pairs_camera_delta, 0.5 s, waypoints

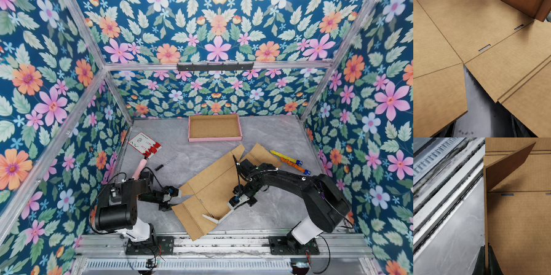R 132 317 827, -51 78 36, -62 -62 49, 4. L -135 310 891, 81 33 48, 1 81 -58, 63. Camera 910, -2 -61 -79

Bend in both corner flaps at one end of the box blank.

R: position x=+0 y=+1 z=+9 rotation rx=+0.9 ry=+0.8 rz=-0.5 grip=-4 | L: position x=+24 y=-18 z=+1 rotation rx=+7.0 ry=-0.3 rz=-1.9 grip=+1
